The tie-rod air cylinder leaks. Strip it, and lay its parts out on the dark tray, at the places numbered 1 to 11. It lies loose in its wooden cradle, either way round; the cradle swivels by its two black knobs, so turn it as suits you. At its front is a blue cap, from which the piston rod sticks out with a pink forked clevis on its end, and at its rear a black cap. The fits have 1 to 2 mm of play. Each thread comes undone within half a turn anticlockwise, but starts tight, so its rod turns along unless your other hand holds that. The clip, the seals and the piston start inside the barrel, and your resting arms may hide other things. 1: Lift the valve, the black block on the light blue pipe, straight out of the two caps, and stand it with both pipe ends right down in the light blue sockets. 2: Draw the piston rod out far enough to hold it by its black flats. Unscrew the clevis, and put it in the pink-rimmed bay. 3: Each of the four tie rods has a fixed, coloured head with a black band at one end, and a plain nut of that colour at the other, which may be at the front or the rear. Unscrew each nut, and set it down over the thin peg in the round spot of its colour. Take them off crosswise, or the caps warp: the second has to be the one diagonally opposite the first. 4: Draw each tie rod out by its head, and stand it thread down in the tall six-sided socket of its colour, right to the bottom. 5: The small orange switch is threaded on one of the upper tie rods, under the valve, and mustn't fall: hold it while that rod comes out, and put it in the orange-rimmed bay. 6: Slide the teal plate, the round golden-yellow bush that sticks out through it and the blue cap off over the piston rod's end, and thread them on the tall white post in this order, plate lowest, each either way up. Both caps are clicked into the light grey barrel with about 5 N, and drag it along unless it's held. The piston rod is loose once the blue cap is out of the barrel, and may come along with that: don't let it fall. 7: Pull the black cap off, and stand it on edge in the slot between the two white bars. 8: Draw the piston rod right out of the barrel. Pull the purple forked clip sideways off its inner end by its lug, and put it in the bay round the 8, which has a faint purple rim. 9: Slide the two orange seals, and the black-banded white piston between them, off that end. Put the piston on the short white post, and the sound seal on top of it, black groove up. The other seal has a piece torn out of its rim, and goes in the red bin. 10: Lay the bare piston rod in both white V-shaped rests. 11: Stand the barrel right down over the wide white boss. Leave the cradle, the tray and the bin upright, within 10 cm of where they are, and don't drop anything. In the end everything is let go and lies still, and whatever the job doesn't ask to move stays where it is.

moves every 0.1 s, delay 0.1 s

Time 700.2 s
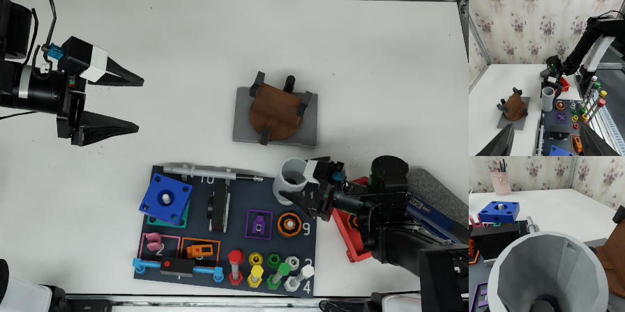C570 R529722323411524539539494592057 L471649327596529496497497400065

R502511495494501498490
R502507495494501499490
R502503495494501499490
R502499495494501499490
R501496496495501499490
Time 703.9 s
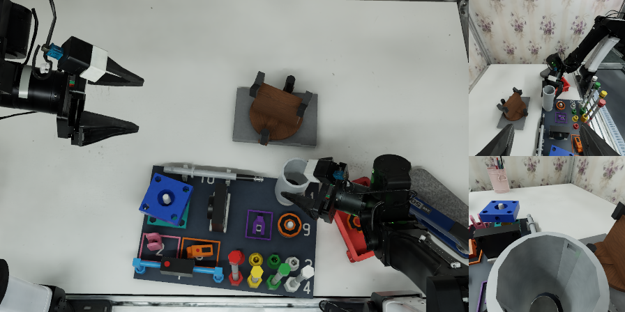C570 R529720322413529540540496591057 L471649327596529496497497400065

R498503497
R499502498
hold
hold
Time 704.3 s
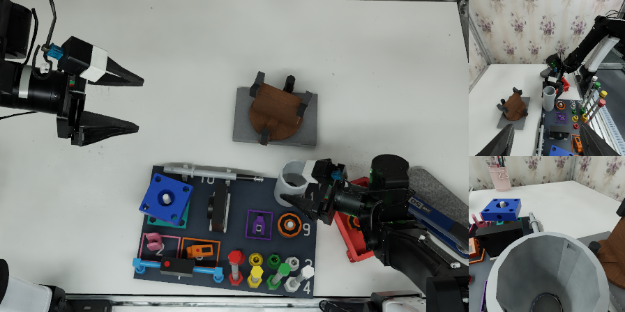C570 R529721321413530538540498592057 L471649327596529496497497400065

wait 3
R501501501
R503502502
R503502502
R502502501
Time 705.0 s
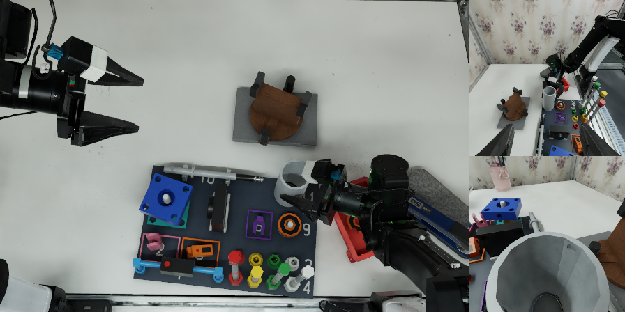C570 R529721321413530538539498592057 L471649327596529496497497400065

R501505500
R502507500
R502508500
R501506500
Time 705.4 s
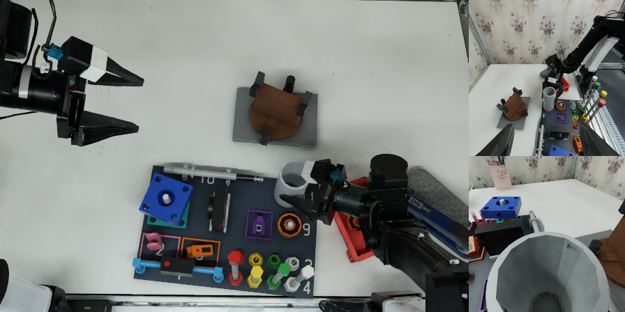C570 R529723321413531538539499592057 L471649327596529496497497400065

R501506500
R501507499
R501506498
R501504498
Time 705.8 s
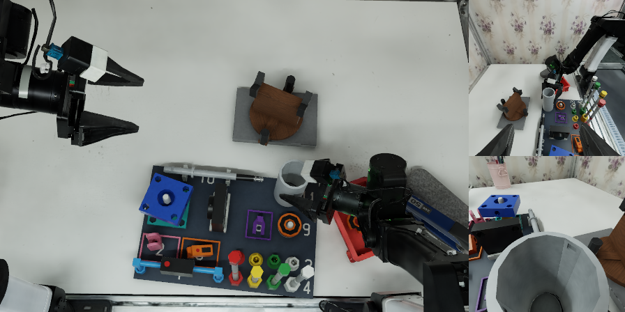C570 R529724322413531538539499592057 L471649327596529496497497400065

R502503497
R502503497
R502503497
R501503497
R501503498
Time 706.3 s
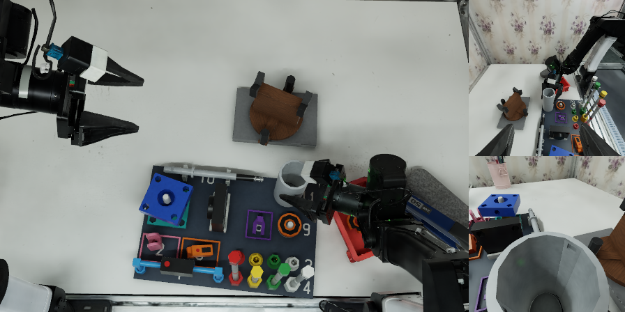C570 R529724322413531538539498592057 L471649327596529496497497400065

R501502498
R501501499
hold
hold
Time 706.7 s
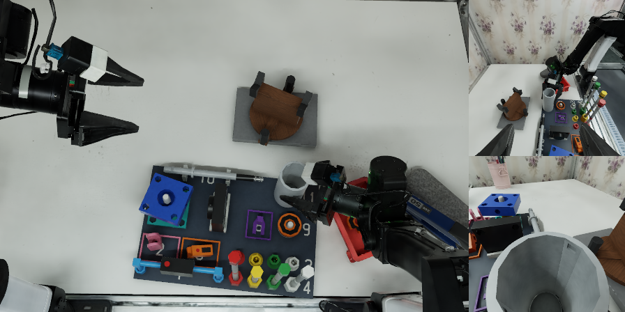C570 R529725322413530538539498592057 L471649327596529496497497400065

hold
R501504500
R501507500
R501507500
R500504500
R500502500
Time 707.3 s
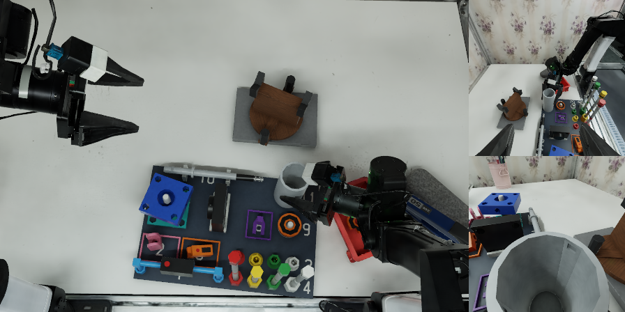C570 R529726322412530538539498592057 L471649327596529496497497400065

R500503500
R500503500
R500503500
R500503500
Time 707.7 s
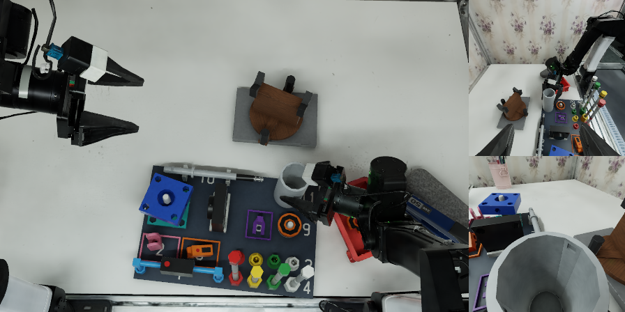C570 R529726322412529538539498592057 L471649327596529496497497400065

R500503500
R501503500
R501503500
R501503500
R500503500
R501502500
R501502500
R501502501
R501502500
R501502500
R501502500
R500502500
R501502500
R501502500
R501502500
R500502499
R500502499
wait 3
R501502500500501499520 L495506499498496502500
R501502500500501499520 L490512499496492503500
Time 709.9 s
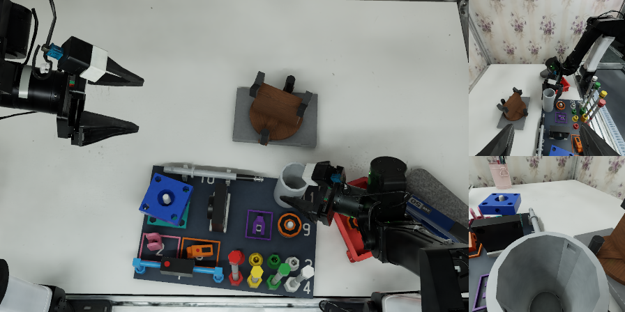C570 R529726322412529538539498592057 L471649327596529496497497400065

R510499496500501499518 L482520498494486506500
R516490491 L474523500494481508500
R522485488502498503500 L469524503495478509500
R521483483501495504500 L468525506495477510500
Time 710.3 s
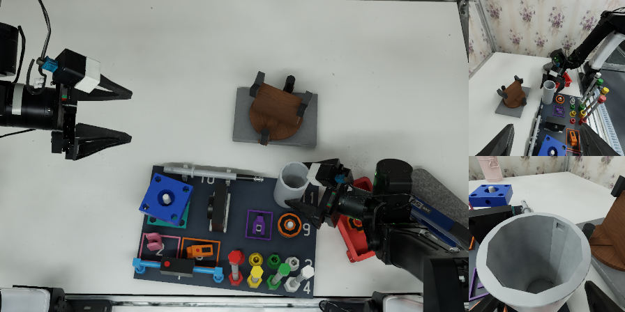C570 R535727322416534543545497589075 L466655325594534506510490401065

R518484480500492505500 L469525509496477510500
R517481481500491506500 L471525510496477510500
R513478483499496505500 L473524510497476511500
R509476484497501504500 L474523510498475511500
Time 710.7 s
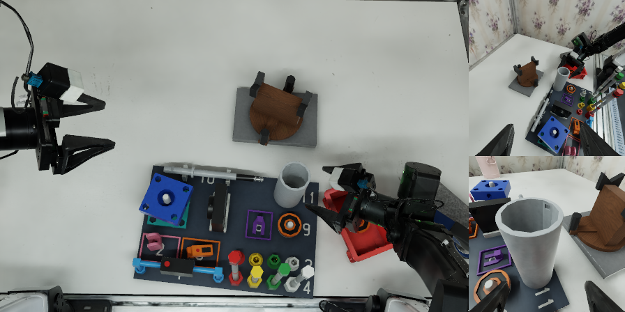C570 R544725319418536545547496588075 L457663326587543525533487406065

R505466489496506502500 L476521511498475511500
R506458497494511500500 L476520512499474511500
R508453506492515499500 L477518513499474510500
R509451511489518499500 L478517513499475509500
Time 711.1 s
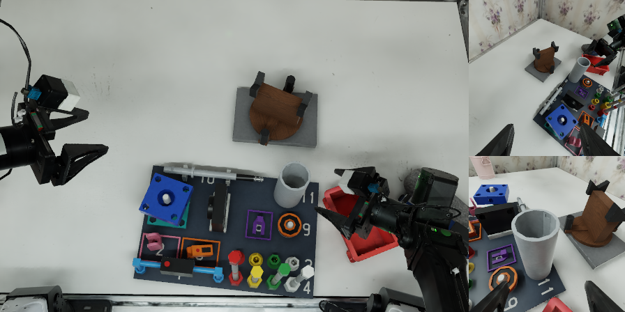C570 R547717317423539551553494585075 L451669326575552541554489417065

R507461510488516501500 L481512513500479507500
R506462509488515501500 L482511512501480507500
R507461509489516500500 L481512511501480507500
R507458510491515500500 L482511510501481507500
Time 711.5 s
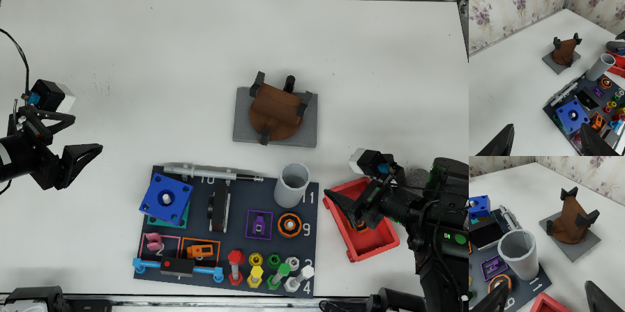C570 R551705320435547559567498575075 L446674327562558553570492429065

R507454511493515499500 L479509510501481507500
R508458509493515500500 L478509510501481507500
R507462508493514500500 L478509509501482506500
R505471506494511501500 L483506508501486505500
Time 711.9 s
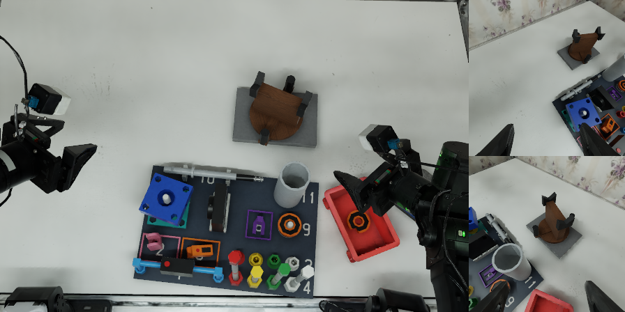C570 R554693323447554565577498564075 L442678328549563561581495441065

R503475505495510501500 L485503508502488504500
R501477504496509501500 L487502508502490503500
R500475504498509502500 L487502507502491503500
R500475505500508502500 L489501506503492503500
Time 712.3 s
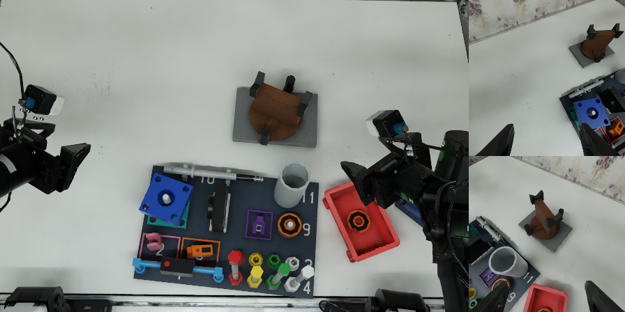C570 R556688324457561566583499555075 L438680328541565564586497449065

R500477505500507502500 L489500506503492503500
R499478505500506502500 L490500506503493503500
R498479505501504503500 L492499506503494502500
R498479505501506502500 L494499506503496502500
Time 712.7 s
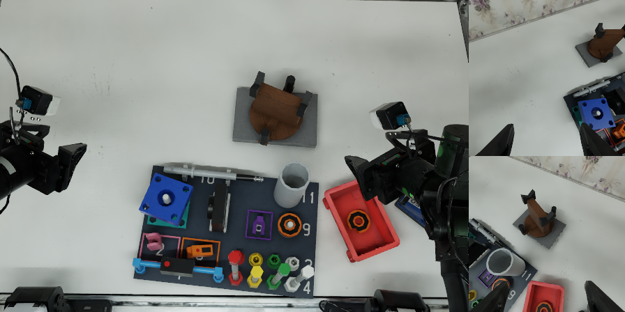C570 R558685325463564567587499549075 L436680328536566566589498454065

R498479505500509501500 L495499506503497501500
R497479505501508501500 L496498506503497501500
R498481505502506503500 L496498506503497501500
R498484505503504504500 L497498505503498501500
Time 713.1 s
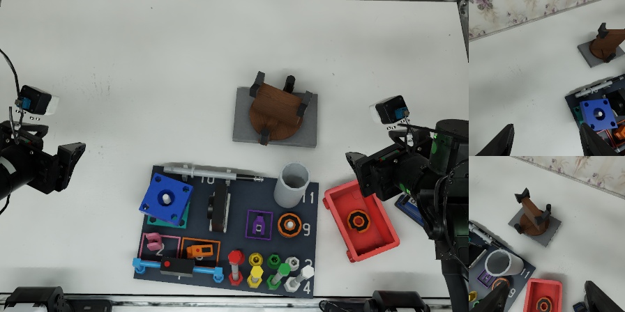C570 R558684325470568567590497543075 L436681329535566567589498455065

R496485505504502505500 L498497504503499501500
R494483505505501505500 L499498502
R493483505505500505500
R493483505505499504500
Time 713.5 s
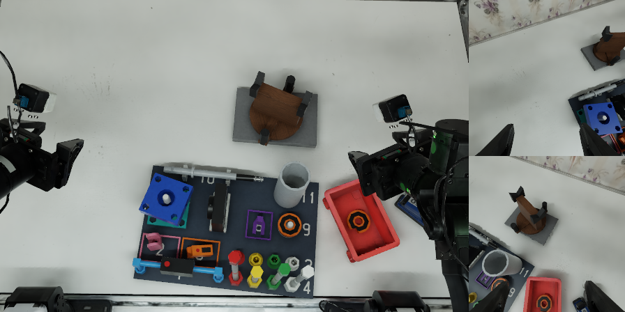C570 R559683325473568568592498539075 L435680330533564569590500457065

R495486505505499503500
R496491503503498503500
R497496502502498502500
R498498501
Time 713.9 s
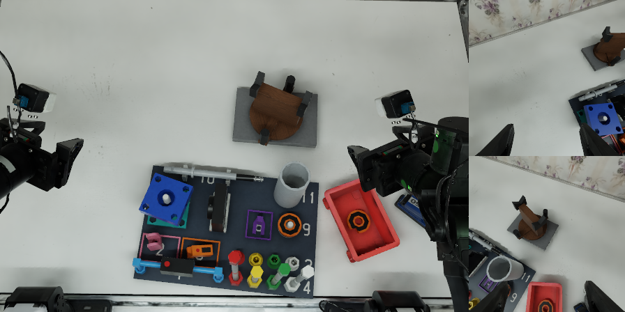C570 R558680326471565570592499540075 L435680330533564569590500457065

hold
hold
hold
hold
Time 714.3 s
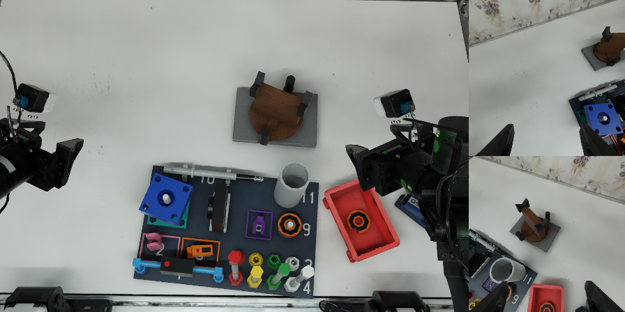C570 R557679326469564570591500541075 L435680330533564569590500457065

hold
hold
hold
hold
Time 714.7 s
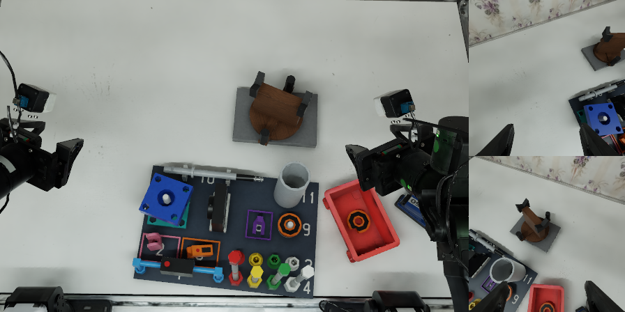C570 R557679326469564570591500541075 L435680330533564569590500457065

hold
hold
hold
hold
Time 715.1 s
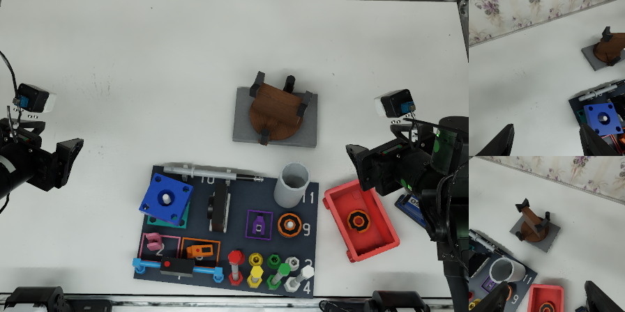C570 R557679327469564570591499541075 L435680330533564569590500457065

hold
hold
hold
hold
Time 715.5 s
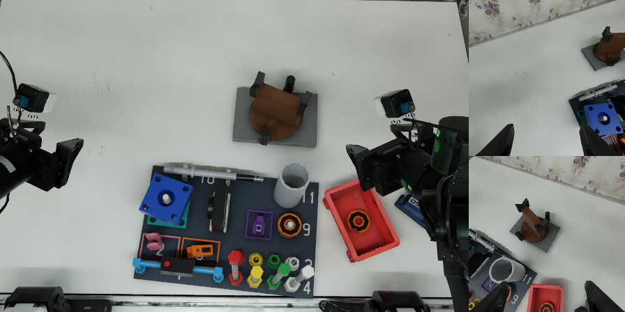C570 R557679327469564570591499541075 L435680330533564569590500457065

done
